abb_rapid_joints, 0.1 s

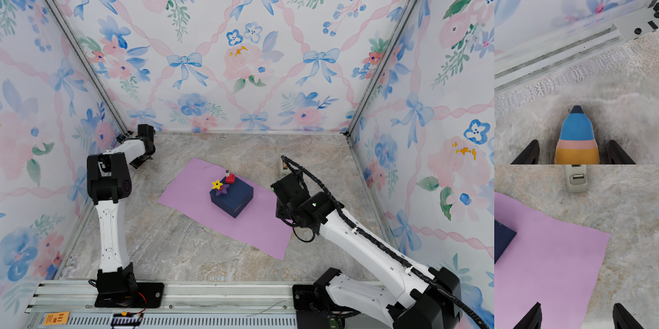R joints 38 62 51 -52 23 37, 240 -202 166, 56 -6 -82, -9 -100 1, 58. L joints 6 142 111 -31 -38 -49, 550 467 21, 29 65 -70, 91 -42 -1, 58. Camera -115 -58 822, 62 0 -78, 1 -100 1
T_ROB_R: MoveAbsJ [37.8,62.1,51.1,-52.0,22.7,37.2], vmax, fine, tool0;
T_ROB_R: g_MoveTo 58.1;
T_ROB_L: MoveAbsJ [5.9,142.4,110.8,-31.0,-38.2,-49.3], vmax, fine, tool0;
T_ROB_L: g_MoveTo 58.2;

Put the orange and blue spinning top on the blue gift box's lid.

T_ROB_R: g_MoveTo 58.9;
T_ROB_L: MoveAbsJ [5.9,142.5,110.8,-30.6,-37.6,-48.9], vmax, fine, tool0;
T_ROB_L: g_MoveTo 57.9;
